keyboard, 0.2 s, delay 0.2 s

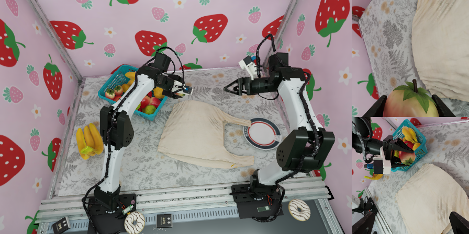R 210 618 530, -80 51 32, 60 61 52, 92. L 12 727 616, 62 75 24, -34 53 -77, 54. Camera 900, -2 84 54, 100 2 0

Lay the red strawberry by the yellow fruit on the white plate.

L> d37 r10 s18 i3 e5 l2 x6
